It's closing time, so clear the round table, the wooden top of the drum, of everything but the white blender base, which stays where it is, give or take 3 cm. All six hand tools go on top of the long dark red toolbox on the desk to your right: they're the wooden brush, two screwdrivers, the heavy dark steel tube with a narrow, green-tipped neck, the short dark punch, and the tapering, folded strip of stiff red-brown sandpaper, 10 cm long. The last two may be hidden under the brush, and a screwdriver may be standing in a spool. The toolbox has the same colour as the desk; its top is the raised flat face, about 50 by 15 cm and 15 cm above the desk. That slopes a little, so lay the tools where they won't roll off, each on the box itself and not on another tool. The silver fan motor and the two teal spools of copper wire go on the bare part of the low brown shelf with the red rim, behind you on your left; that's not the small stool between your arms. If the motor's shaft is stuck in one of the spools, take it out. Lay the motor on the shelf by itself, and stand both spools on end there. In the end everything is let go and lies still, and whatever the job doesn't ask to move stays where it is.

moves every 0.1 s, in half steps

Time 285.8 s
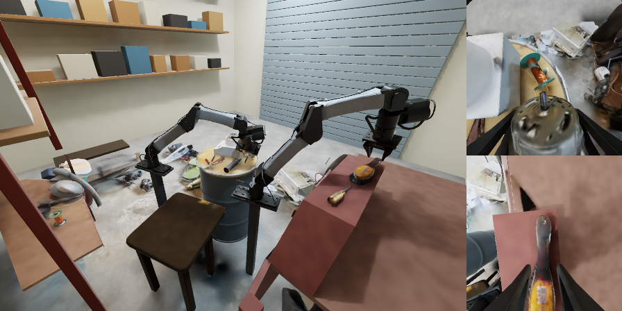C529 R639592411524595518565498424041 L524634496522579557590505457085

R498496502 L507458509507498490490
L502472504504500494490
L500478502
L500480500
L500484500
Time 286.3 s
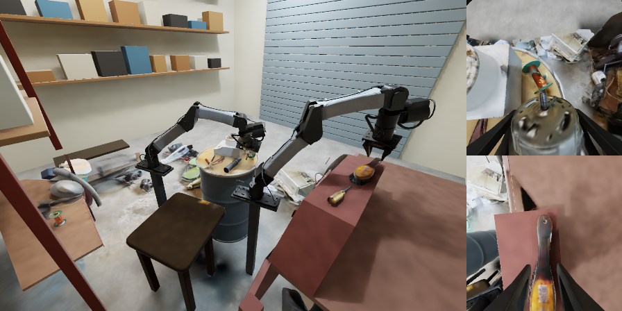C529 R639592411524595518565498424041 L525629497525577559591503458085

L498494500
L498506498
L498514498
L498516498
L498514498
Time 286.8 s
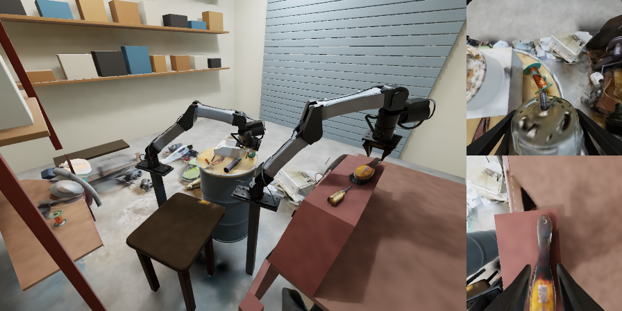C529 R639592411524595518565498424041 L525628497525577559591502458085

L500512498
L502510498
L504506498
L504506498
L486482503500496500490
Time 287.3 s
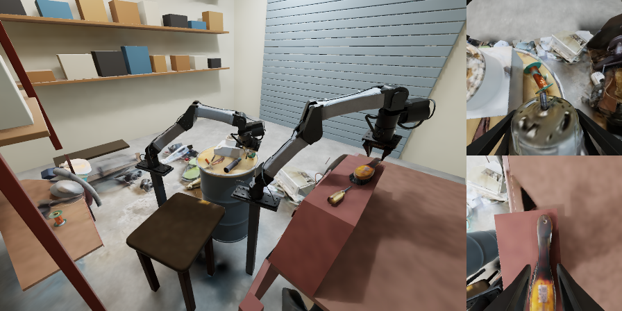C529 R639592411524595518565498424041 L525628497525577559591503458085

L467458508500492500490
L449436512500488500490
L435414517500484500490
L426402523500482498490
L422408527500480500490
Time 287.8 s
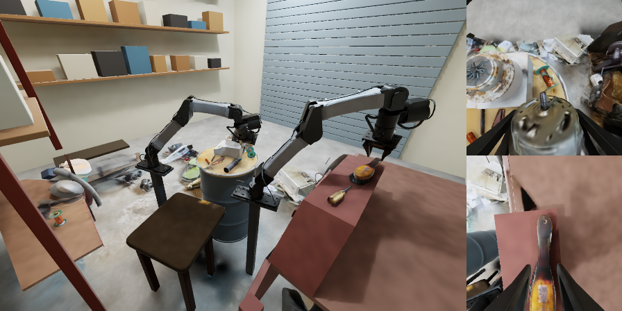C529 R639592411524595518565498424041 L518617498524577559592501462085

L410432532502476504490
L399456533502474506490
L391474533501474508490
L389482532501472508490
L393482533502472506490
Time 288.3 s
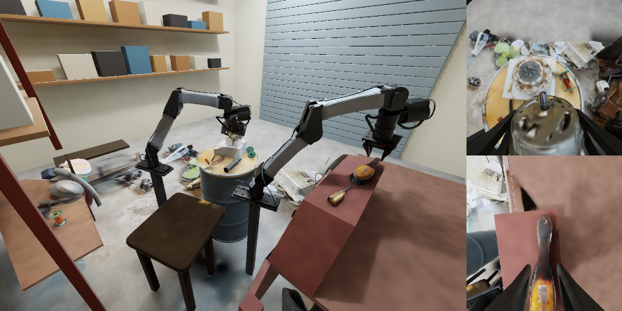C529 R639592411524595518565498424041 L502609503516577562596501473085

L395482533502472502490
L395494533502472502490
L395504533502470502490
L402512531502470502490
L404518531502472504490
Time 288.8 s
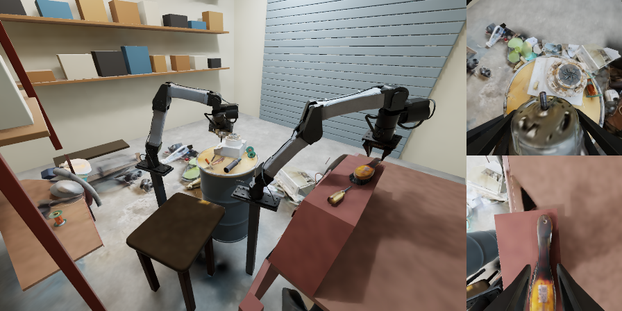C529 R639592411524595518565498424041 L483608508506577563599502488085

L404522531502472502490
L406522531504472502490
L406522529504472502490
L406522529504472502490
L406524529504474504490
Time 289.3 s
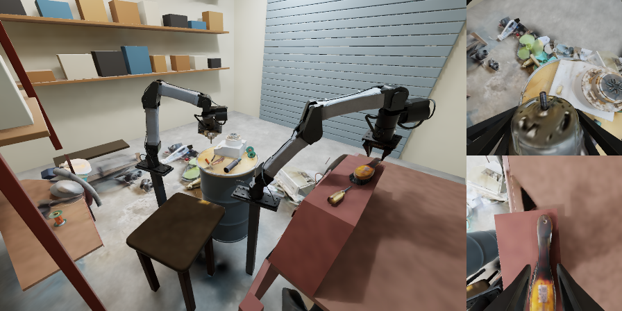C529 R639592411524595518565498424041 L465611513498577564600500502085

L404524529504474504490
L404524529504474506490
L404526527504474506490
L404526527501474508490
L402528527501474508490
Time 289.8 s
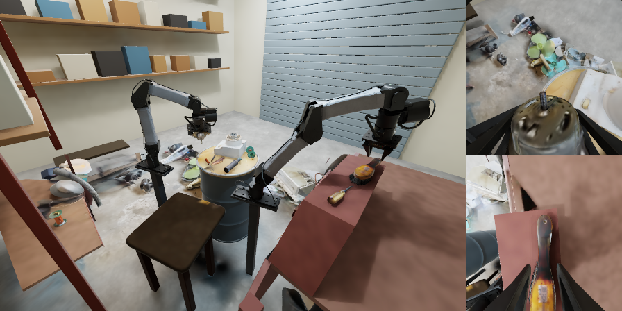C529 R639592411524595518565498424041 L450615518491577563599498515085

L402528527501474508490
L400530523501476510490
L400530523501476510490
L402530523499476512490
L402530523499476512490
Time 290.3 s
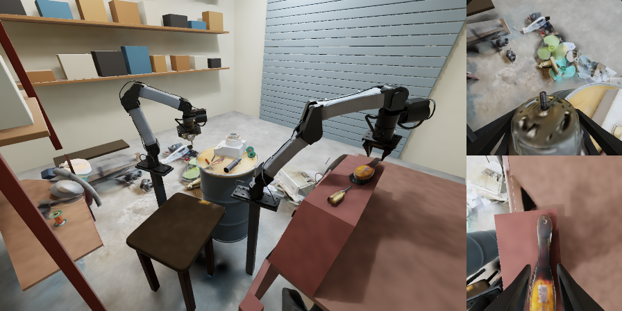C529 R639592411524595518565498424041 L430619523482577561594496533085

L402530523499478514490
L402530519497482514490
L404530519497482516490
L406530520495484516490
L408532520495484516490
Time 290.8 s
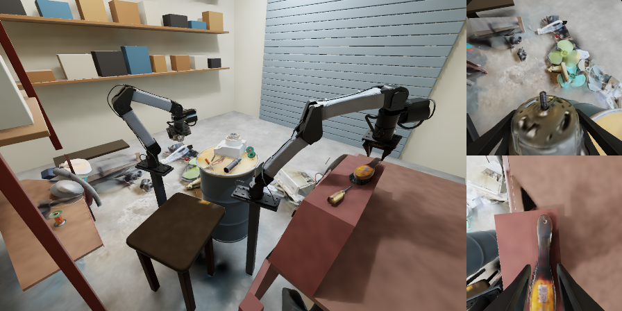C529 R639592411524595518565498424041 L411623528472577558588496548085

L408532520493486514490
L411532518493486514490
L413532516491488511490
L417534510491488509490
L419536506489490507490
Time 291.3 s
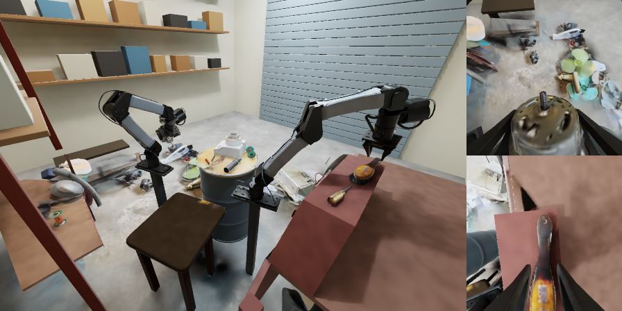C529 R639592411524595518565498424041 L391627531460575553579498562085

L426536503490490505490
L428538499490492501490
L432536495490492499490
L438534494490494497490
L464528501492500497490
